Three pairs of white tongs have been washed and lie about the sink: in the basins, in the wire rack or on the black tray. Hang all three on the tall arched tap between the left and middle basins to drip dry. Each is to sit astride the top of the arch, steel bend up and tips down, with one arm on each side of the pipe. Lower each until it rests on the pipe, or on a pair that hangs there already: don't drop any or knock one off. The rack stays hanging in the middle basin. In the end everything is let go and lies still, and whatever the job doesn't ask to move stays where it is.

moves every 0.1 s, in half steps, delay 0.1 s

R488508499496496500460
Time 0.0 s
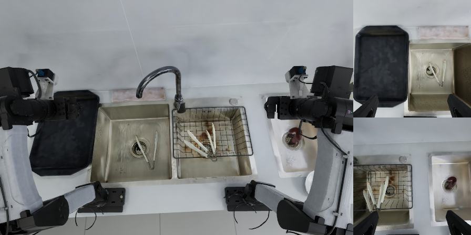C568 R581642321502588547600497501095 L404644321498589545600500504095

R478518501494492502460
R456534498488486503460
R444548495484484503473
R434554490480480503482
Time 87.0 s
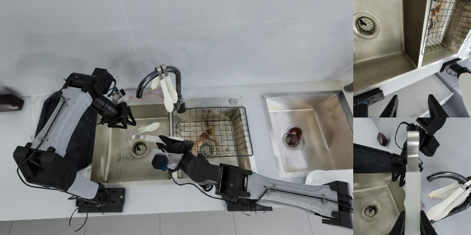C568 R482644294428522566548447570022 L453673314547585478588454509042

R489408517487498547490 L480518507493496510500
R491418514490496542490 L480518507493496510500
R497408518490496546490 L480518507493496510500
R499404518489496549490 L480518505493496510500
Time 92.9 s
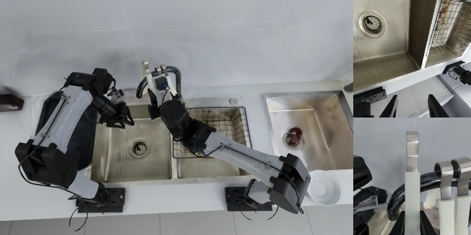C568 R474643338451523584587515547021 L450675315544587477590458512042

R508528494504496500490
R508534496
R508538498
R506538498
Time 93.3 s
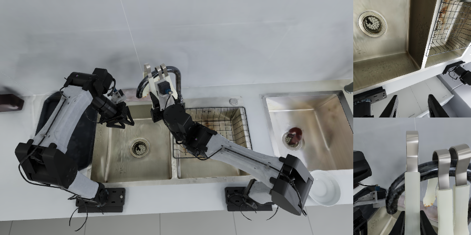C568 R475646337449521584586516548021 L450675315544587477590458512042

R506542498498498494490
R506542498496498492490
R506544498496498492490
R504538498496498494490
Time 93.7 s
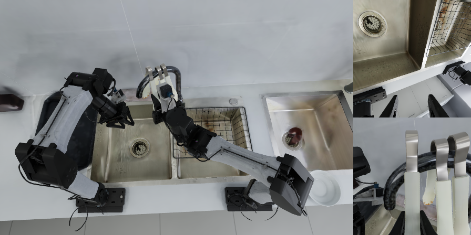C568 R476648336449519584586516549022 L450675315544587477590458512042

R504542498496500492490
R504542500496500492490
R504544500495500490490
R502536500495500490490
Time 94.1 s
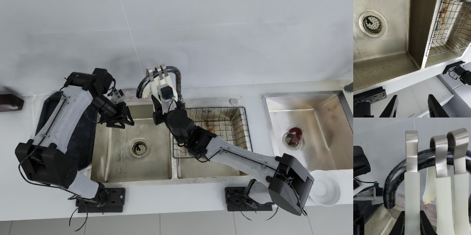C568 R476649336448518584585517549022 L450675315544587477590458512042

R502528500495500490490
R502528500495500490490
R502528500495500490490
R502528500495500490490
R502528500495500490490
R502528500495500490490
R502528502495500490490
R502526502495500490490
R502526500494500492490
R502524502494500492490
R502524502494500492490
R502524502494500492490
R502524502494500492490
R502524502494500492490
R502522500496500492490
R502522500496500492490
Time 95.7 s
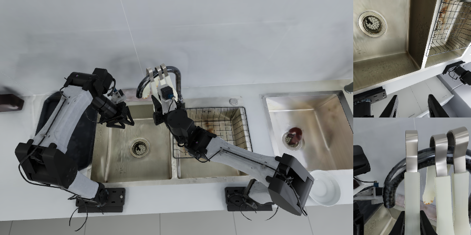C568 R476649336448518584585517549021 L450675315544587477590458512042

R502522500496500494490
R502522500496500494490
R502522500496500494490
R502522500496500494514
R502522500496500494511
R502520500496500494509
R496492500
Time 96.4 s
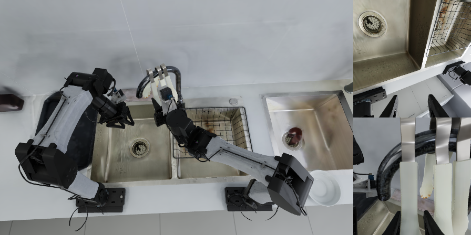C568 R477654336450525583586513548033 L450675315544587477590458512042

R496484502506500508500
R494478504507500510500
R496458496507500512500
R501440490509500513500
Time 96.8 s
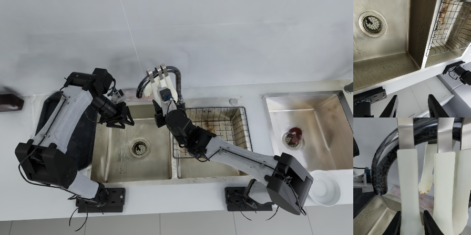C568 R477657336451528582587511548032 L450675315544587477590458512042

R514428467509500515500
R527412445511500517500
R523394441513502519500
R507384446515502521500
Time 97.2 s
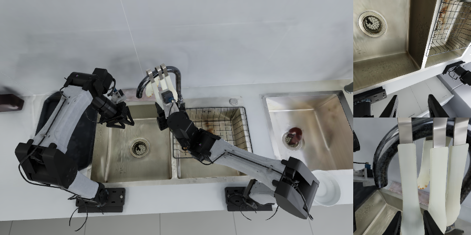C568 R480655331451531582587509548032 L450675315544587477590458512042

R512412461513504521500
R524434469511504519500
R529438476511504521500
R527444473511504523500
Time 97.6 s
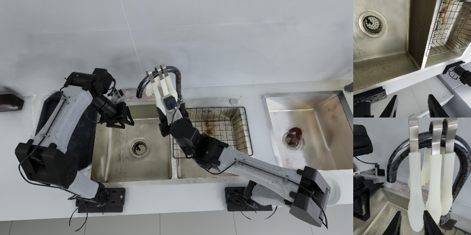C568 R483651325451531582587508549032 L450675315544587477590458512042

R515444473511502523500
R510446472511500523500
R505442478511500523500
R505444482511502523500
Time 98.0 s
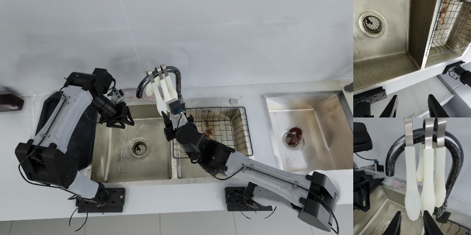C568 R487652322452531582587508549032 L450675315544587477590458512042

R503448484511502523500
R503454484511502523500
R503454488511500523500
R501450490511500525500
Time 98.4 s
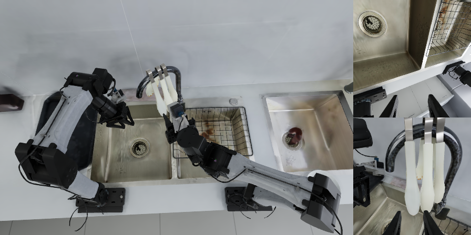C568 R488654320452532582587507548032 L450675315544587477590458512042

R498442494513500527500
R494436494512500529500
R492432496512500529500
R492428496514500529500
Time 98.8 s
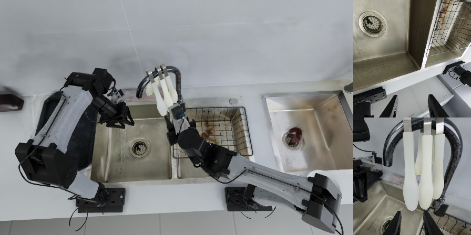C568 R489656319453533582587506548032 L450675315544587477590458512042

R492428496514500529500
R492428496514500529500
R492428496514500529500
R492430496512500529500
R492434498513502527500
R492442500511502525500
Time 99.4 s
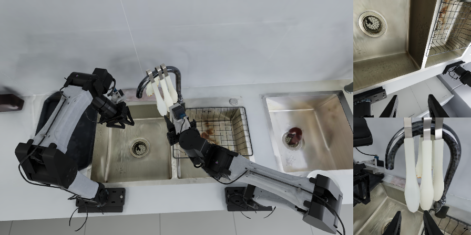C568 R489654319452531582587508549032 L450675315544587477590458512042

R492446500511502523500
R492446500511500523500
R492446500511500523500
R492446500511500523500
R492448500511500523500
R492448500511500523500
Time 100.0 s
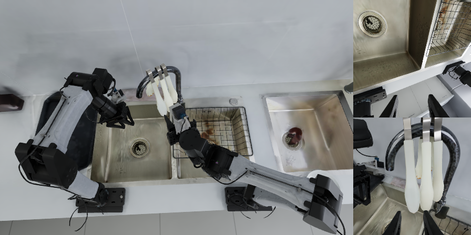C568 R489653319452530582587508548032 L450675315544587477590458512042

R494452498509500521500
R494458498507500518500
R494460498507500516500
R494460498507500516500
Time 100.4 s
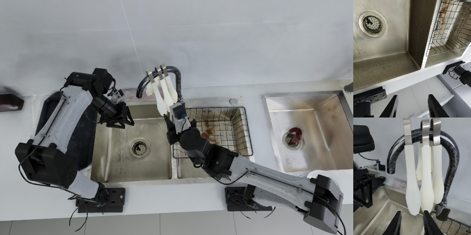C568 R488652319451528582587510548032 L450675315544587477590458512042

R494462498507500516500
R494460498507500516500
R494460500507500516500
R494460500507500516500
R494460500507500516500
R494460500507500516500
R496460500507500516500
R496464498507500514500
R496470498505500512500
R496478500504500508500
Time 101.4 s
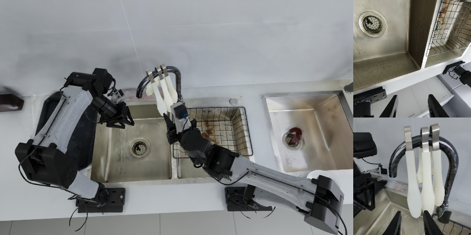C568 R488649319450525583586512549032 L450675315544587477590458512042

R498482500504502506500
R498482500504502506500
R498482500504500506500
R498484502504500506500
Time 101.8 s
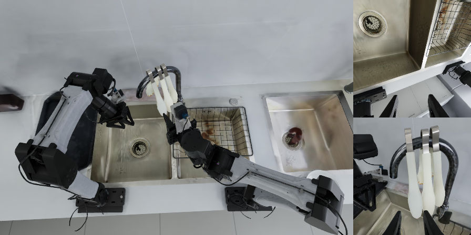C568 R488649319450525583587512549032 L450675315544587477590458512042

R498484502504500506500
R498482502504500506500
R498484502504500506500
R498484502504500506500
R498484502504500506500
R498484502504500506500
R498486502504500506500
R498488502
R498490500
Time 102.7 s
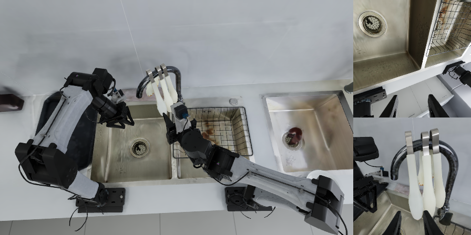C568 R488648319450523583586513549032 L450675315544587477590458512042

R498492500
R500492500
R500494500
R500494500
R500494500
R500494500
R500494500
R500494500
hold
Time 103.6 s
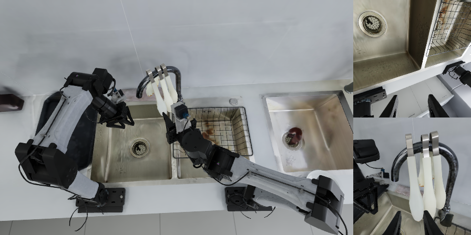C568 R488647319449522583586514549032 L450675315544587477590458512042

hold
hold
hold
hold
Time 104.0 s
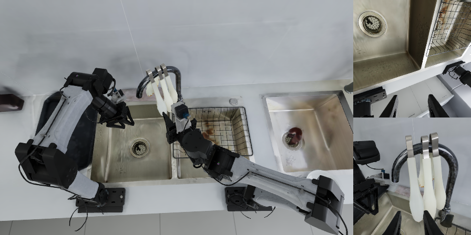C568 R488647319449522583586514549032 L450675315544587477590458512042

done
